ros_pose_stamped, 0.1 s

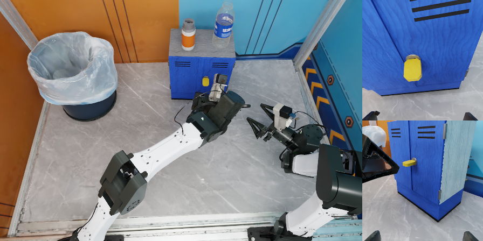R 392 -269 149, 75 67 0, 67 -75 -1, 75. L 453 -107 186, 89 -4 -45, -13 -98 -17, 79. Camera 2 18 860, 47 -3 -88, -5 -100 0
right_pose: {position: {x: 0.3918, y: -0.2690, z: 0.1494}, orientation: {x: -0.661, y: -0.249, z: -0.660, w: 0.255}}
right_gripper: {position: 0.0753}
left_pose: {position: {x: 0.4532, y: -0.1069, z: 0.1858}, orientation: {x: -0.846, y: 0.101, z: -0.522, w: 0.037}}
left_gripper: {position: 0.0794}

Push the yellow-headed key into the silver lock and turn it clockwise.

right_pose: {position: {x: 0.3919, y: -0.2689, z: 0.1494}, orientation: {x: -0.662, y: -0.248, z: -0.660, w: 0.255}}
right_gripper: {position: 0.0763}
left_pose: {position: {x: 0.4427, y: -0.1000, z: 0.2088}, orientation: {x: -0.840, y: 0.091, z: -0.533, w: 0.040}}
left_gripper: {position: 0.0793}
